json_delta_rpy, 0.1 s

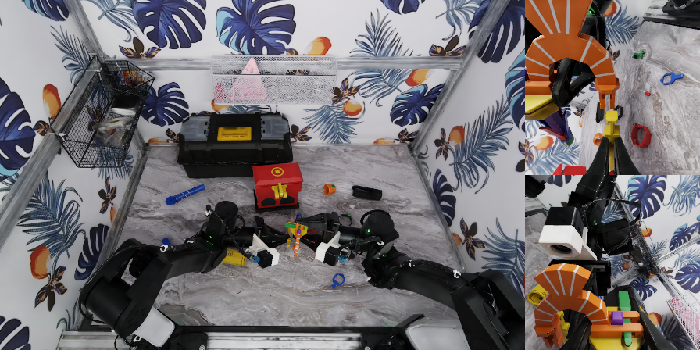R 233 -34 240, 17 98 3, 54 -12 83, 41. L 244 -1 169, 8 -98 -20, -55 13 -83, 6. Camera -122 54 900, 63 1 -78, 1 -100 0

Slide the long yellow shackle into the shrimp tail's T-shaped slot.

{"right": {"grip": 0.00}, "left": {"rotation": {"roll": 0.0, "pitch": 0.2, "yaw": -0.1}, "grip": 0.00}}
